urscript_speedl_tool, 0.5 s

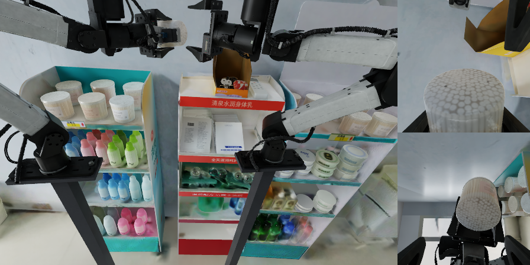R -15 69 592, -82 -2 58, -2 100 1, 93. L -84 95 643, 70 3 71, 8 99 -12, 73. Camera 408, 4 57 82, 100 -6 0

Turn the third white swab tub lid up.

speedl(in_tool([0.023, 0.003, -0.011, -0.04, 0.27, -0.45]), a=5) # right
rq_move(0) # right
speedl(in_tool([0.000, -0.001, 0.000, -0.01, 0.01, -1.28]), a=5) # left
rq_move(86) # left
